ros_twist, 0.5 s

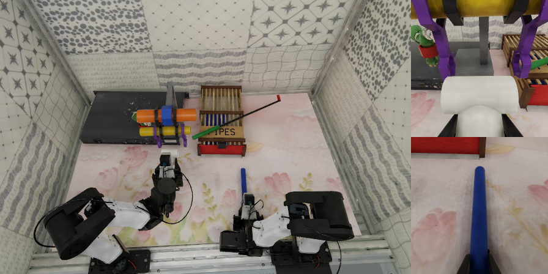R 165 -142 15, 88 -7 -47, -7 -100 2, 19. L 309 129 127, 98 -3 -18, -3 -100 -2, 41. Camera -138 5 928, 57 -1 -82, -5 -100 -2

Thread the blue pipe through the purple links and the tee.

right_twist: {linear: {x: -0.028, y: -0.014, z: 0.132}, angular: {x: -0.42, y: 0.59, z: 0.29}}
right_gripper: {position: 0.000}
left_twist: {linear: {x: 0.000, y: 0.000, z: 0.000}, angular: {x: 0.00, y: 0.00, z: 0.00}}
left_gripper: {position: 0.000}
